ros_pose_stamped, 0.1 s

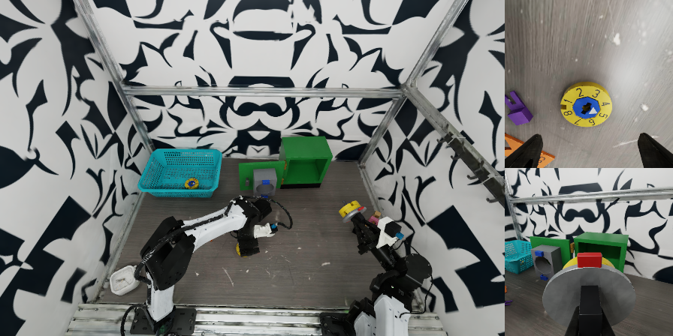R 260 -312 252, 90 44 5, 44 -90 0, 14. L 246 48 73, -1 0 -100, -96 -26 1, 89. Camera -60 27 873, 65 0 -76, 2 -100 1
right_pose: {position: {x: 0.2595, y: -0.3122, z: 0.2521}, orientation: {x: -0.674, y: -0.153, z: -0.704, w: 0.163}}
right_gripper: {position: 0.0140}
left_pose: {position: {x: 0.2464, y: 0.0477, z: 0.0727}, orientation: {x: 0.795, y: -0.607, z: -0.003, w: 0.003}}
left_gripper: {position: 0.0890}

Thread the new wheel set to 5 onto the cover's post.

right_pose: {position: {x: 0.2596, y: -0.3130, z: 0.2550}, orientation: {x: -0.672, y: -0.152, z: -0.707, w: 0.159}}
right_gripper: {position: 0.0000}
left_pose: {position: {x: 0.2492, y: 0.0490, z: 0.0436}, orientation: {x: 0.795, y: -0.607, z: -0.004, w: 0.001}}
left_gripper: {position: 0.0892}
